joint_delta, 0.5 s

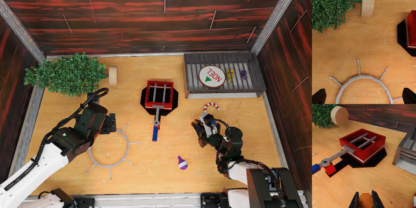R joints 5 80 8 51 -35 -11, 304 -204 106, 76 59 -29, 61 -79 -2, 17. L joints -34 70 54 -35 -23 -27, 305 171 191, 69 0 -73, 0 -100 0, 91. Camera -20 -46 924, 46 0 -89, -2 -100 -2

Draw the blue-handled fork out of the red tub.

R487503491523472494483 L347755708349535323500
